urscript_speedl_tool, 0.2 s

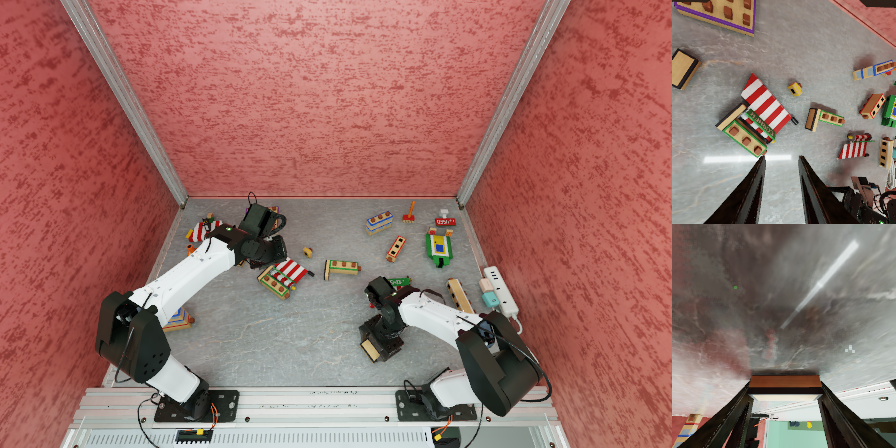R 114 877 259, -28 94 -20, 58 0 -81, 62. L -156 731 473, 24 88 41, 93 -33 17, 35. Camera 893, 1 77 63, 100 -1 0

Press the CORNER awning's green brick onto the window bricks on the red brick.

speedl(in_tool([0.000, 0.000, 0.000, 0.00, 0.00, 0.00]), a=5) # right
rq_move(119) # right
speedl(in_tool([-0.002, -0.043, 0.042, 0.28, -0.36, -0.57]), a=5) # left
rq_move(147) # left
